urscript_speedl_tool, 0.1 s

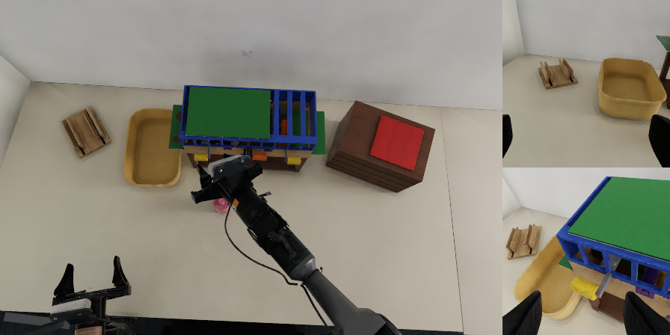R -62 728 215, -52 50 69, 85 25 46, 60. L -336 814 -3, -15 22 96, 99 -2 16, 99. Camera 1002, 3 96 28, 100 -3 0

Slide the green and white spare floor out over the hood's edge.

speedl(in_tool([0.125, 0.160, -0.060, -0.53, -0.02, 0.04]), a=5) # right
rq_move(101) # right
speedl(in_tool([0.000, 0.000, 0.000, 0.00, 0.00, 0.00]), a=5) # left
rq_move(0) # left
